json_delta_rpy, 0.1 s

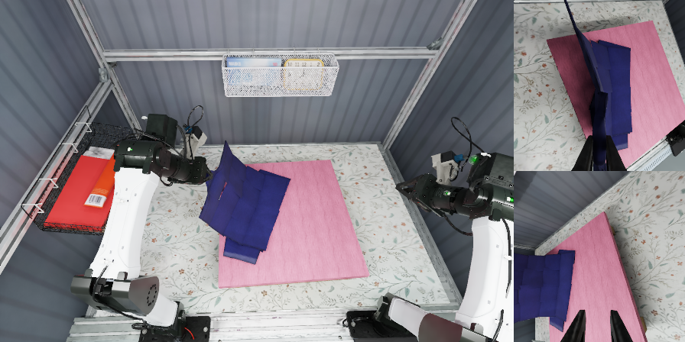R 259 -324 336, 68 32 -66, -19 -80 -57, 23. L 327 197 329, 41 -46 -79, -33 -88 35, 12. Camera -111 73 882, 63 -2 -78, -3 -100 0

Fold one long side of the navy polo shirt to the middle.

{"left": {"position": {"x": -8.0, "y": -14.7, "z": 15.4}, "rotation": {"roll": -2.8, "pitch": 0.1, "yaw": 0.8}, "grip": 0.00}}
